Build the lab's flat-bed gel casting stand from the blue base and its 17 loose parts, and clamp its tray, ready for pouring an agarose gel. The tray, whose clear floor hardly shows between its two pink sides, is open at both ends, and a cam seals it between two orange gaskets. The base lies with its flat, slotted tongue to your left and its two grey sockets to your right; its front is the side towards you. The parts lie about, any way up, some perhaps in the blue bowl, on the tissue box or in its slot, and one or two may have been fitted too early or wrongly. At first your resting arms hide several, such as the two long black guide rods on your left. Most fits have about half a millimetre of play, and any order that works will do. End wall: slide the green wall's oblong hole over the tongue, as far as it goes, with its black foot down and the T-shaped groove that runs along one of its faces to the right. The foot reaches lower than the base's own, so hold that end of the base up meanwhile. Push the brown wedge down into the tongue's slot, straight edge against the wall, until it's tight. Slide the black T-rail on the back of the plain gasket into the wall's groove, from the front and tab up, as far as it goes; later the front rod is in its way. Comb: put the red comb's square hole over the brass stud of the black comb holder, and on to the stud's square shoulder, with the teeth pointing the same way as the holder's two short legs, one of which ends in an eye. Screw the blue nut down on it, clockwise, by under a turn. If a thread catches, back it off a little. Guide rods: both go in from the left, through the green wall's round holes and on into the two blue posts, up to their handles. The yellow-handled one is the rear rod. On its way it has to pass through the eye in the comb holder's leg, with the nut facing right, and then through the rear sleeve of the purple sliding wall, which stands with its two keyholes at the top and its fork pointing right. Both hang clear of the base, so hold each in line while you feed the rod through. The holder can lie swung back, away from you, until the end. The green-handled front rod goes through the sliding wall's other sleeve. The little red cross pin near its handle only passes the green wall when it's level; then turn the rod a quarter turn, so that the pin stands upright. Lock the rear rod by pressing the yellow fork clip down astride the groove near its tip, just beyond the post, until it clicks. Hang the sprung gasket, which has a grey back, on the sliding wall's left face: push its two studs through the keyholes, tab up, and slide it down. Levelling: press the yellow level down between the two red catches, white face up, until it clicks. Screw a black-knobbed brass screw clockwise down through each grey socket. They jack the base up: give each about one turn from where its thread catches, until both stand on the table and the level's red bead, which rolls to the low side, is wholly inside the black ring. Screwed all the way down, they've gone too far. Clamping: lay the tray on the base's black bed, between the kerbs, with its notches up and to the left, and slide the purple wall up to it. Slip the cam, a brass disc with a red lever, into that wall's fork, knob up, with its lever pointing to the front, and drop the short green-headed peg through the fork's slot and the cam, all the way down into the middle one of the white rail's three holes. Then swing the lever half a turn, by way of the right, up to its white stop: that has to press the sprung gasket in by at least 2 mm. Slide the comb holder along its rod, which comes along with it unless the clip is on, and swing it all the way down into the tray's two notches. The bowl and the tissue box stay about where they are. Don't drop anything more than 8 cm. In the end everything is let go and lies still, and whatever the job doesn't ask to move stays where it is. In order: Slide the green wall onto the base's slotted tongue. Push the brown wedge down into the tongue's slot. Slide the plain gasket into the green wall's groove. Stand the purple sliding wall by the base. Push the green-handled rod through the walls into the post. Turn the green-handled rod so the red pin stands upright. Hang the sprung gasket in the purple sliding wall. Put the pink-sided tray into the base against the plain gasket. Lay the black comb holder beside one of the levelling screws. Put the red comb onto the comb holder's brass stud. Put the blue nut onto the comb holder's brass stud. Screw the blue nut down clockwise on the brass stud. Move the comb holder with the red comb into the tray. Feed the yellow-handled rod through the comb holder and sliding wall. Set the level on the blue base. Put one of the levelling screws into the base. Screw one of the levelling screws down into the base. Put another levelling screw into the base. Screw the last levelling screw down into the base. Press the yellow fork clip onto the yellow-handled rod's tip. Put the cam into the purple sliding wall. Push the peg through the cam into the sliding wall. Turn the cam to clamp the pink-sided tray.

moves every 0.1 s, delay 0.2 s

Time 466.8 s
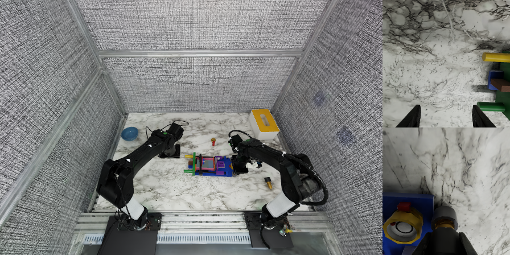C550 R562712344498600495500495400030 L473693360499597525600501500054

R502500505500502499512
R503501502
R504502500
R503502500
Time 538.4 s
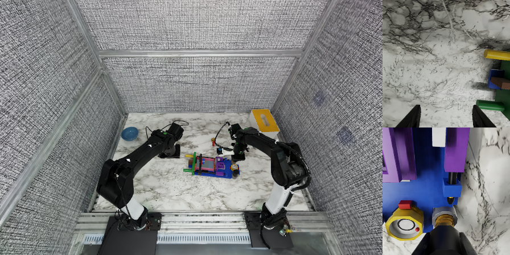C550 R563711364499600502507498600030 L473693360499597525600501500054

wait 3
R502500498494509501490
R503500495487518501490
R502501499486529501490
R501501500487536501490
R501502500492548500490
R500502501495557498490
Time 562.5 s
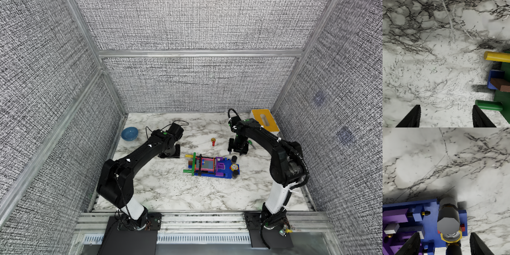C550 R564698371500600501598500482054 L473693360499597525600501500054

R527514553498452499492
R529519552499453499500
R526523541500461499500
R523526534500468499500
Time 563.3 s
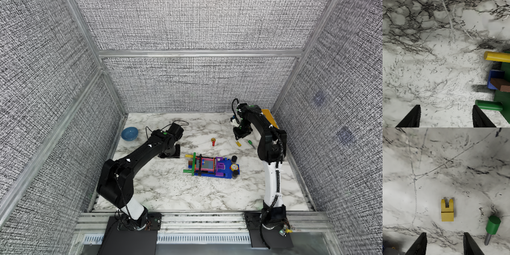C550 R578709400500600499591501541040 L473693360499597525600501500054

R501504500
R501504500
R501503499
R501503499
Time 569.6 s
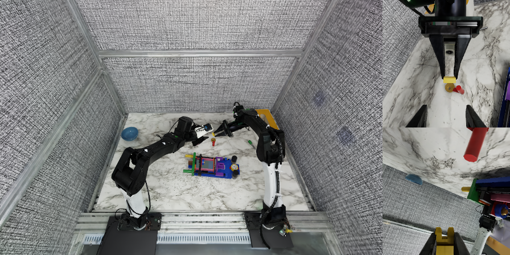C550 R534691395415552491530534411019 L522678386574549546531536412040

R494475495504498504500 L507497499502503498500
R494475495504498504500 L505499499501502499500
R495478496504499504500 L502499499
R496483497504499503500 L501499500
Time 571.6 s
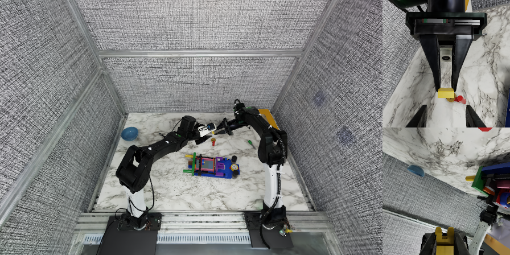C550 R533684393413548491530538412019 L529678389576547545528538412040

L504506505500499501500
L501502503
L500499503
L499499503
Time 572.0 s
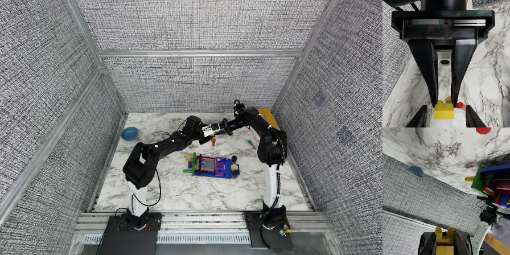C550 R533684393413548491530537412019 L532681390576548544528538412040

L499500502
L499501502
L499501502
L499501502500499500476
L499500502500499500476
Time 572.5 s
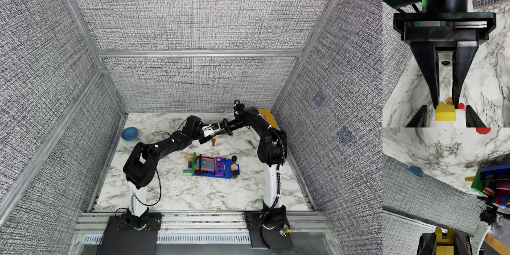C550 R533685393413548491530537412019 L532681390576548545528538412040

L499499501500499500487
hold
hold
hold
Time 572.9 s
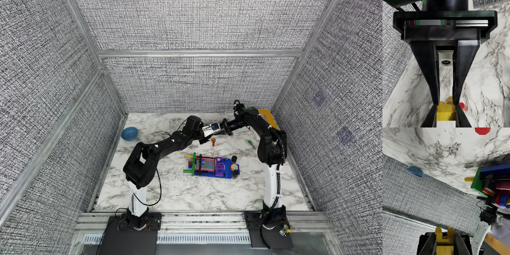C550 R533685393413548491530537412019 L532681390575548545528538412019

L499499501500499500507
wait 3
R500499500500500500514
R500499500500500500514
R500499500500500500509
hold
hold
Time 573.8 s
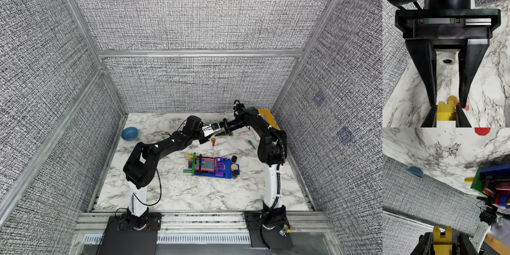C550 R533685393413549491530537412032 L532681391575548546529539412019

R500498501
R511493499
R522488497499499500500
R531487499503498498500
R536489502507497496500
R542506500516493488500
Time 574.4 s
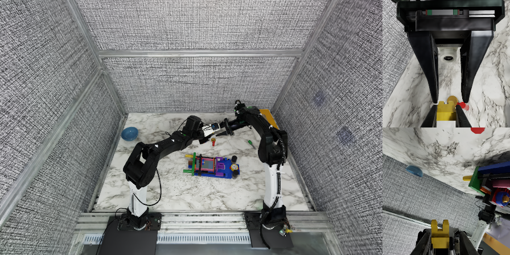C550 R537681393413549492530540413032 L532681391575548546529539412019

R546517497524490482500
R557523491532485475500 L493506498499501501500
R566519487538482470500 L485514497497502502500
R571510486541479466500 L493524491490504508500
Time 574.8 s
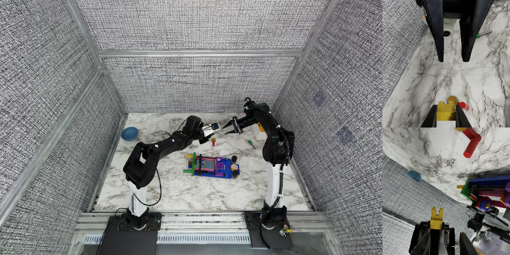C550 R551685392421561496542549423032 L532681391575548546529538412019

R572508485541478464500 L502535486483507514500
R571511482536477463500 L520536477477511520500
R570515480531476462500 L531540469472513525500
R570515478527476460500 L535543449469517529500
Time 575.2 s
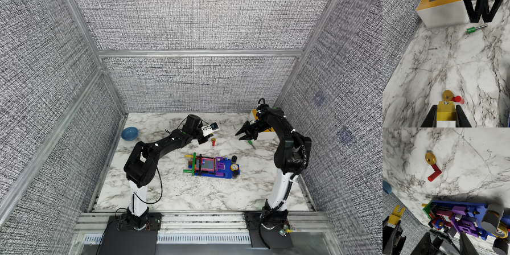C550 R572688384443582509570554453032 L532684391572557538524531408019

R570514475524475459500 L531546434467518533500
R568510471519476459500 L520545427470518532500
R566507469516477459500 L512543426474517530500
R555503471511481465500 L504543439481513524500
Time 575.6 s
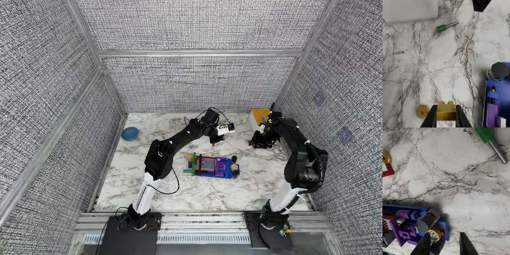C550 R591693372472594519593531481032 L551688380563577512502513401019

R546501472507484470500 L502540457488510517500
R530496484505491481500 L495537476493505511500
R518494492503496490500 L494532491497502506500
R509494500502499495500 L493525498499501504500
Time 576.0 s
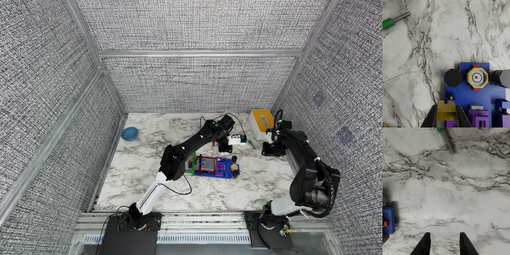C550 R605694360497597523600504498032 L556695365551586495489500401019

R506497502502500497500 L495514500
R504497502 L498502503
R504497502 L497501502
R503497502 L496501500
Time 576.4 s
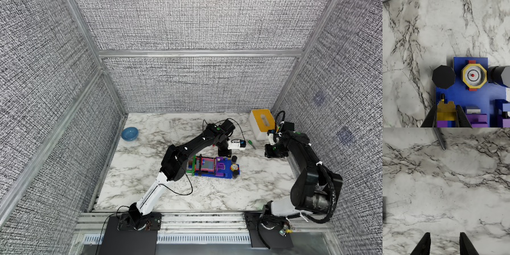C550 R606693360499597524600501500032 L555701364548587493489498401019

R503497502 L495501500
R503498502 L495501500
R502499502 L496499500
R502500502 L497496501
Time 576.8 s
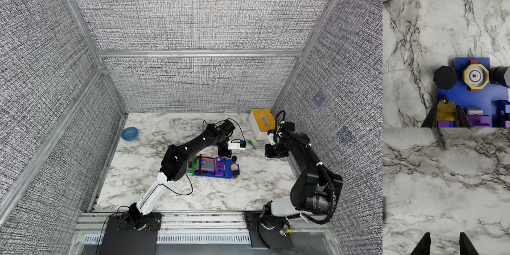C550 R606692360500597525600500500032 L555703364547588493489498401019

L498494501
L499494501
L500496500
hold
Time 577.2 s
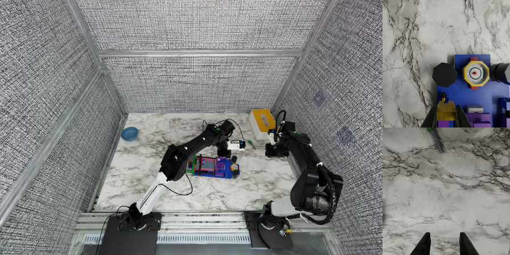C550 R607692361500597526600500500032 L554702364547588493488499401019

L500502499
L500503499
L500502499
L500503499
L500502499
L500502499
L500502499
L500502499
L500502499
L498507502499499501500
L496512505499498501500
L497512504
L498509505
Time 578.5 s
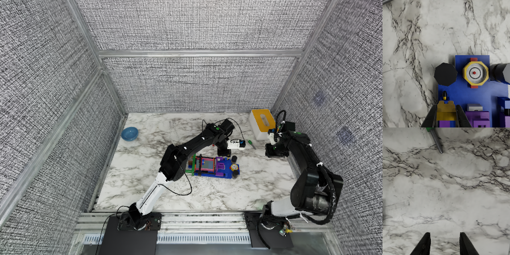C550 R607692361501597526600500500032 L554702364547588493489499401019

L501503505
L501502504
L501502504
L501502503
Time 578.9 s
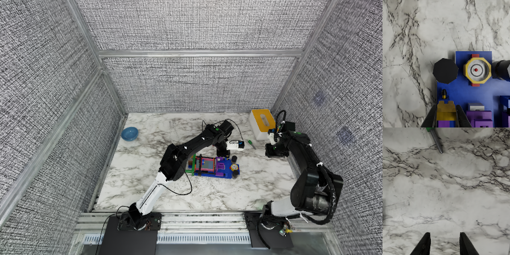C550 R607692361501597526600500500032 L553704365547588493489498401019

L501501503
L500501503
L500501502
hold
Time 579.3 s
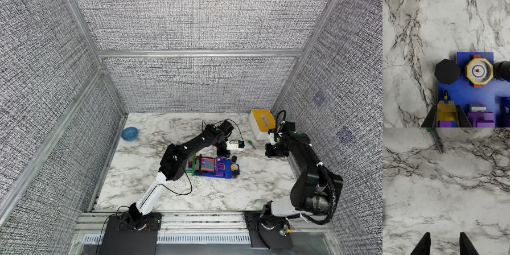C550 R607692361501597526600500500032 L553704365547588494490498401019

hold
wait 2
L502501497501500500500
L504502495501501499500
L504502495
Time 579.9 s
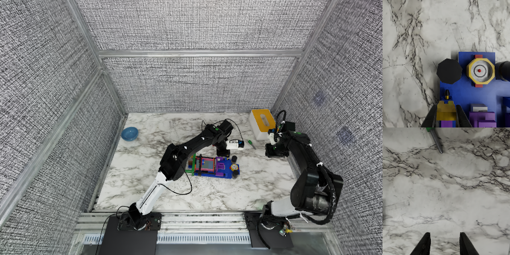C550 R607692361501597526600500500032 L553704366547588494490499400019

L502499496
L501498496
L501500496
L501501496
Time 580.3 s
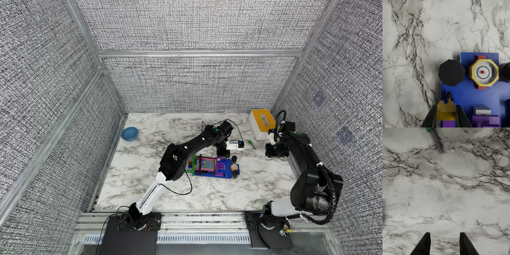C550 R607692361500597526600500500032 L554705366548588495491499400019

L501501495
L500500495
L500499494
L500499494
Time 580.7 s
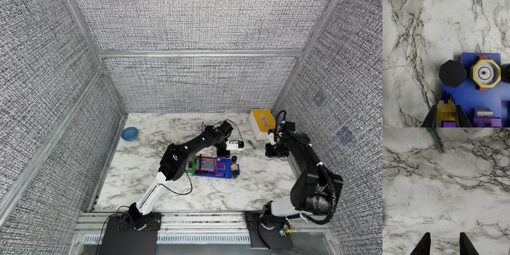C550 R607692361500597526600500500032 L554706366548587495491500400019

L500499494
L500499494
L500499495
L500499495
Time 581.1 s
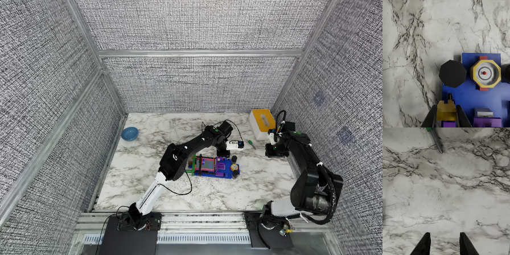C550 R607692361500597526600500500032 L554706366549587495491500400019

L500499495
L499499496
L499498498
L499496501
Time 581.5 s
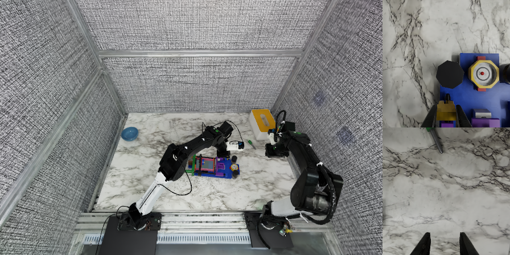C550 R607692361500597526600500500032 L554707365548588494490499401019

L499496501
L499496501
L499496501
L499496501
L499496501
L500497501
L500498500
L501499500
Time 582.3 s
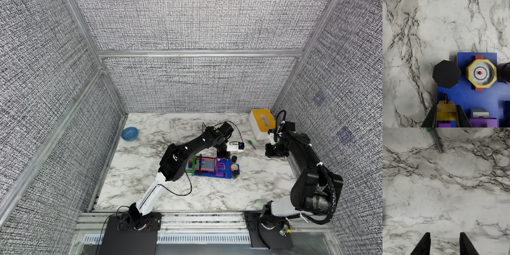C550 R607692361500597526600500500032 L554706364547588494490499401019

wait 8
L500501503
L499502506500499499500
L500505505
L502508503
L501511503
L500515502500500501500
L498517501499500502500
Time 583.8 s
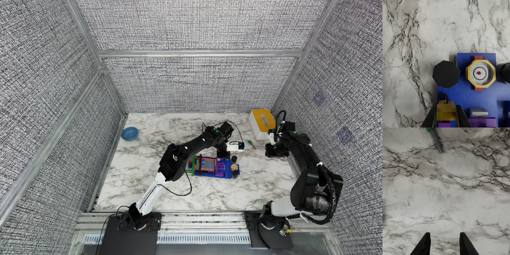C550 R607692361500597526600500500032 L554706365548587494490499401019

L497518499
L496520498498499503500
L495521497497499504500
L495517497497499504500
